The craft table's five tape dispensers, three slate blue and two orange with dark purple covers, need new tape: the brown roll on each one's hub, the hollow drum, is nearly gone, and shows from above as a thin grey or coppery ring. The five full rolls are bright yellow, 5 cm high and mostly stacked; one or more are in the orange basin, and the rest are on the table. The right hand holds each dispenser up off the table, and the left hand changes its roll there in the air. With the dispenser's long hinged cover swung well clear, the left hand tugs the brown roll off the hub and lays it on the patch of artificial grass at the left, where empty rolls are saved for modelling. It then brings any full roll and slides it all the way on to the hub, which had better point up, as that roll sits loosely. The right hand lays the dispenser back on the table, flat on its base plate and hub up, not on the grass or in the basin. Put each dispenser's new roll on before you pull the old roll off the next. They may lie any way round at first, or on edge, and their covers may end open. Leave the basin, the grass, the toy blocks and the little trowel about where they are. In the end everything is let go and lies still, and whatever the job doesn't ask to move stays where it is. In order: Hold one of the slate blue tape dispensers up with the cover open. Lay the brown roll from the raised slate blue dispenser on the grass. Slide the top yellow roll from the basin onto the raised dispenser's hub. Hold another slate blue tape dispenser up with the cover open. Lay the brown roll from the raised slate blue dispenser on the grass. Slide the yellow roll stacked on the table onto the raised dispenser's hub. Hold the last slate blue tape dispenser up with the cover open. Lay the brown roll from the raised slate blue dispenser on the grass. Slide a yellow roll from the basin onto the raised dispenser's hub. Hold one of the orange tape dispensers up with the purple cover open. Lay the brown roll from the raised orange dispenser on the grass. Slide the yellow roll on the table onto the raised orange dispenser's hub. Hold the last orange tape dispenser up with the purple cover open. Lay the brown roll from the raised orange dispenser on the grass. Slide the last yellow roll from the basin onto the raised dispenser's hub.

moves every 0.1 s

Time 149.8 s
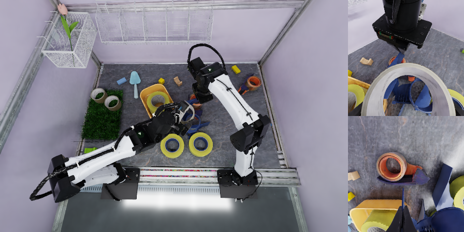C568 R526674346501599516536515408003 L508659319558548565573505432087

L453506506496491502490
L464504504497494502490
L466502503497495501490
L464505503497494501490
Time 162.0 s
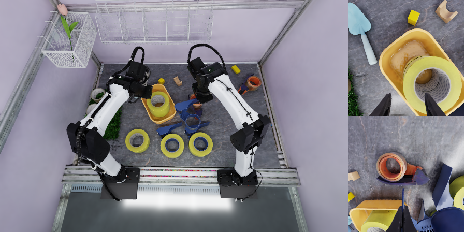C568 R527674346501599516536515408003 L459677356510592539598497482046

L499515496495499504500
L499514496496499504500
L498510498497499503500
L498504499
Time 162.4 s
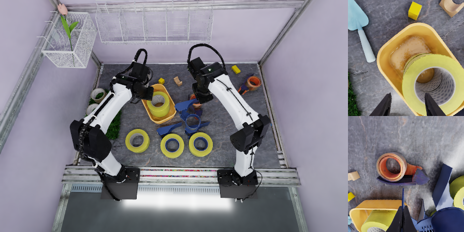C568 R527674346501599516536515408003 L460680355507593536598499482046

L498502499
hold
hold
hold
L501512499
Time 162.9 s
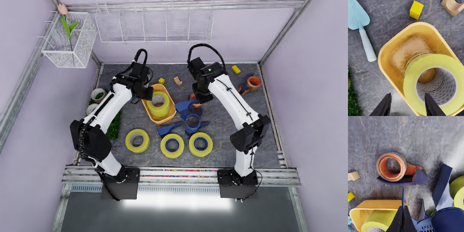C568 R527674346501599516536515408003 L459680355506593536598500483046

L501521499
L501528498
L502520500
L504515504
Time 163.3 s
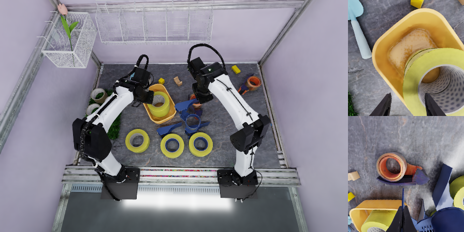C568 R527674346501599516536515408003 L459688353505594533598501483046

L504512505503500499500
L503514504
L502514502
L502512502
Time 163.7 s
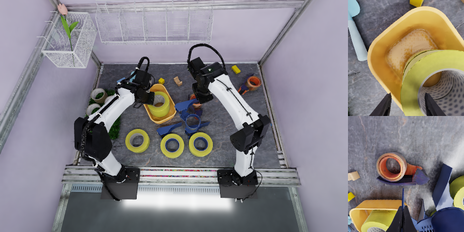C568 R527674346501599516536515408003 L459691354505594534599500483046

L502511502
L502511502
L502512502
L502510501
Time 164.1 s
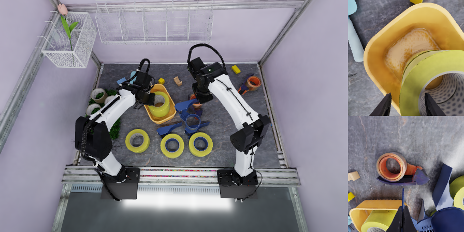C568 R527674346501599516536515408003 L459694354506594534599500483046

L502506501
L502504501
L501503502
L501503501
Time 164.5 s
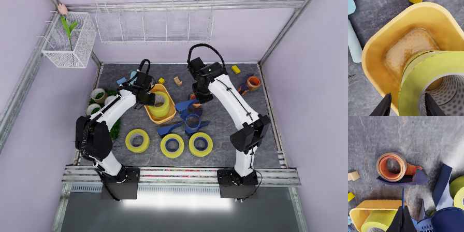C568 R527674346501599516536515408003 L460694354506594535599500483046

L501503500
L501503500
L500502500
hold
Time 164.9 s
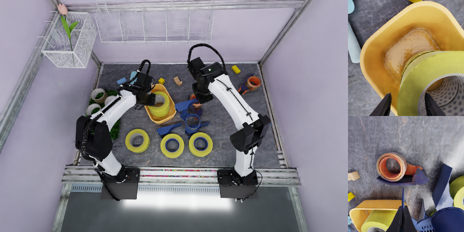C568 R527674346501599516536515408003 L460695354506593535599500483046

hold
hold
hold
L500501499500500500460
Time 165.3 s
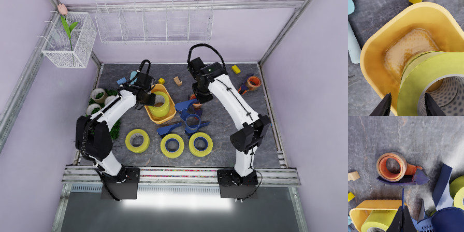C568 R527674346501599516536515408003 L460695355506593536599500483038

L500500499500500500460
L499501499500500500472
L500501498499500500473
L500501498499500500473
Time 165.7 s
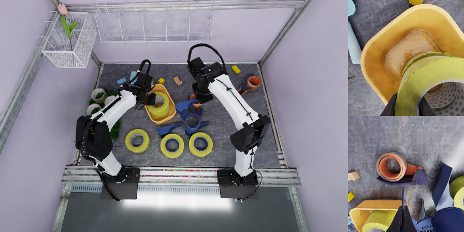C568 R527674346501599516536515408003 L460695355506593536599500483028

L500479497
L500457496
L499451482500499499490
L501450475505498498490
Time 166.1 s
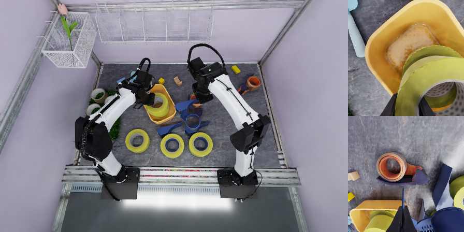C568 R527674346501599516536515408003 L459691351503595531599502483028

L501454468507497497490
L505457463509497496490
L508461464510496495490
L509466465510495495490
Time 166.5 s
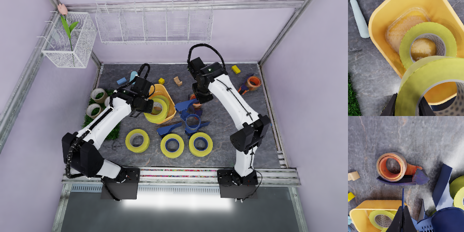C568 R527674346501599516536515408003 L459684337503595532599502484028

L511467465510494495490
L513467467511493494490
L514467468511492494490
L516468468511491494490
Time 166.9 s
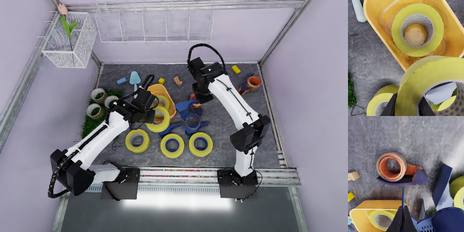C568 R527674346501599516536515408003 L463680323503593535599502486028

L517469469511491494490
L517470469511490494490
L518471470510490494490
L519471471510489494490
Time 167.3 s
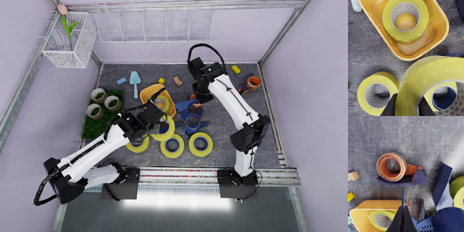C568 R527674346501599516536515408003 L470677310503592539599502488028

L519471473510488493490
L521469475511488493490
L524465477512487491490
L527463480513487491490
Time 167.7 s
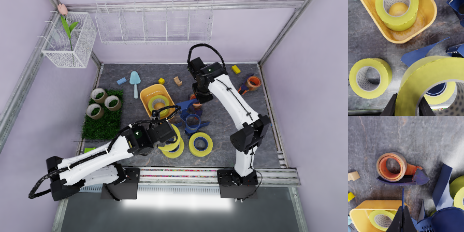C568 R527674346501599516536515408003 L477674297502591542600502491028

L531464483512487491490
L531468485511487492490
L528470487510487492490
L519472494510489492490
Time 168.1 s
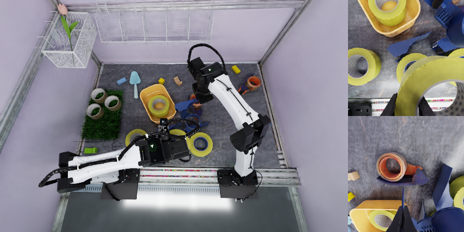C568 R527674346501599516536515408003 L487671288501589545600500496028

L516473499510490493490
L515474502510491494490
L518474502509493494490
L517476502509494493490
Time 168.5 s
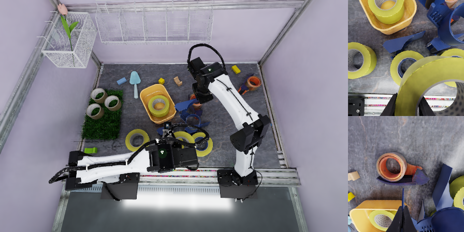C568 R527674346501599516536515408003 L492669285500588547600499502028

L513476503508495493490
L510476504508495494490
L510476505508496494490
L510477505509496495490
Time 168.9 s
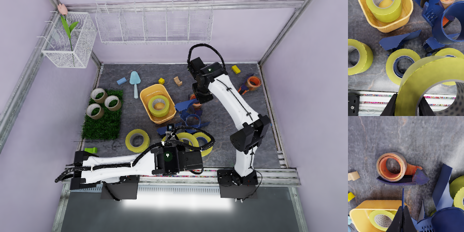C568 R527674346501599516536515408003 L495668284500588548600498504028

L510477505509497495490
L510477506508497495490
L507477507508497494490
L504478509508497494490
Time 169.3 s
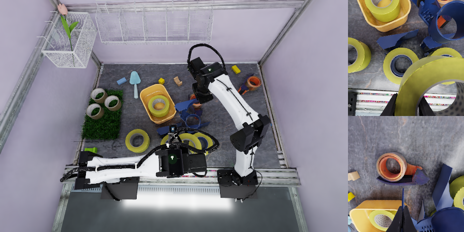C568 R527674346501599516536515408003 L497668283499587549600498505028

L502478509508498495490
L502479509508498495490
L502479509507499495490
L503479509507499495490
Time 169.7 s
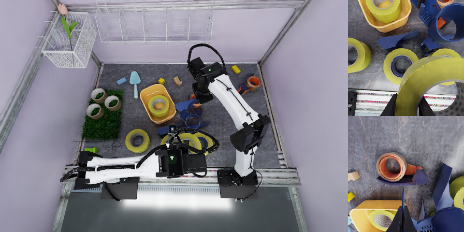C568 R527674346501599516536515408003 L498667283500587550600497506028

L503481508507499495490
L501485506506499496490
L499491504504499498490
L498494502
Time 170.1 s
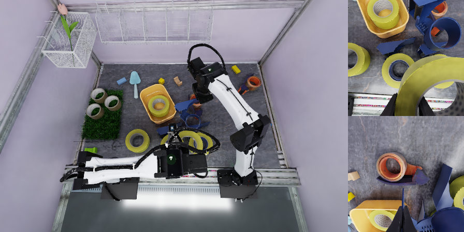C568 R527674346501599516536515408003 L498664285501584554600494506028

L499495501
L500496500
L500497500
hold
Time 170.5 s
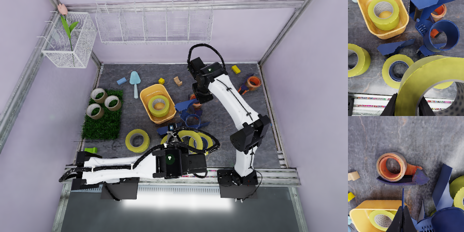C568 R527674346501599516536515408003 L498662285502584555600493507028

hold
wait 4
L505501514503499502490
L510502528507498504490
L514502534509499505490
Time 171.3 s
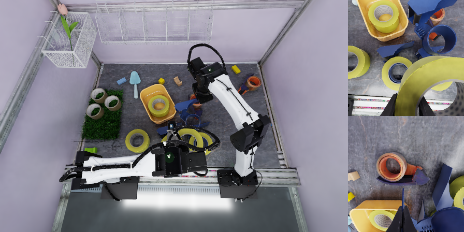C568 R527674346501599516536515408003 L499661288502582557599493508028

L518506542512498508490
L520509543513499509490
L520508539512500508490
L519509540512500507490
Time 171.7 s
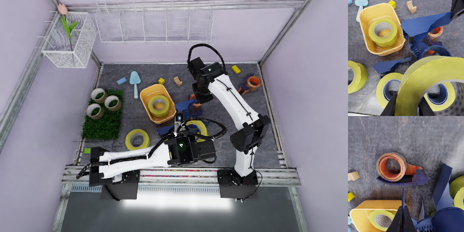C568 R527674346501599516536515408003 L504662299495576565600498509028

L518510541512500507490
L515509533510500506490
L511516525507500504490
L507521517504501503490
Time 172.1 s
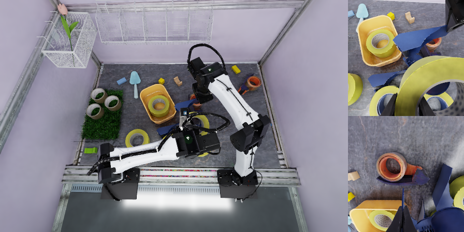C568 R527674346501599516536515408003 L507664307493570571600500510028

L505519512503501502490
L502518509502500504490
L500512509502500503490
L499510512502500503490
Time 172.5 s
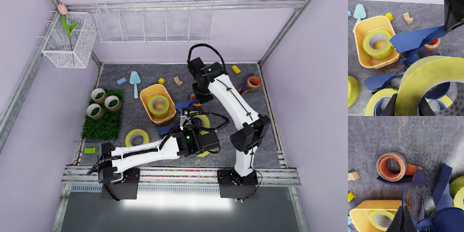C568 R527674346501599516536515408003 L508666309494570571600500509028

L498511514501500503490
L496511515501500504490
L496513513498500502490
L497514512495501501490
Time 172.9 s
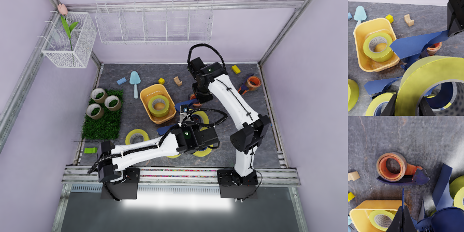C568 R527674346501599516536515408003 L507666312493570571600501510028

L498516510490502499490
L500518507486503496490
L500517505484503495490
R501501498 L500515504484503494490
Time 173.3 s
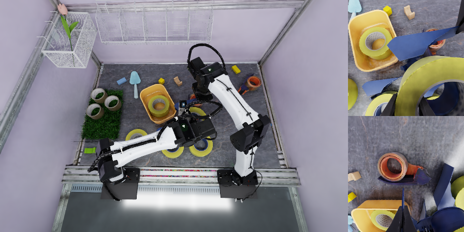C568 R526674347500599517535516408003 L506669315494577563600500509028

R501501498 L501513503485504494490
R502501498 L502511503486504494490
R502501498 L503509503488503494490
R502501498 L504506501492503495490
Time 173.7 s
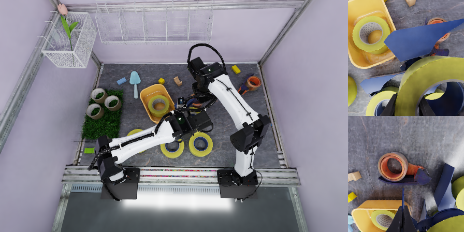C568 R526674347500599517535516408003 L505673316497584554600499508028

R502500498 L505503501495502496490
R501500498 L505501501497502496490
L505500501497501496490
L505500502498501496490
